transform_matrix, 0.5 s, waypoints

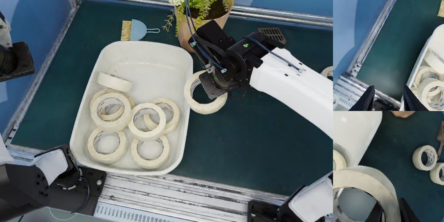R 288 -69 198, 48 -3 -88, 51 -80 31, 22. L 189 420 262, 43 23 -87, 49 -87 1, 42. Camera -117 -1 746, 47 9 -88, 19 -98 0
right matrix: 0.709 0.515 0.482 0.288 0.600 -0.800 -0.029 -0.069 0.371 0.310 -0.876 0.198; gripper: 0.022
left matrix: 0.761 0.485 0.431 0.189 0.427 -0.874 0.230 0.420 0.488 0.009 -0.873 0.262; gripper: 0.042

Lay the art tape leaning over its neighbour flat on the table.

right matrix: 0.811 0.392 0.433 0.302 0.466 -0.882 -0.075 -0.135 0.353 0.263 -0.898 0.198; gripper: 0.000
left matrix: 0.758 0.488 0.432 0.189 0.429 -0.873 0.232 0.420 0.491 0.009 -0.871 0.262
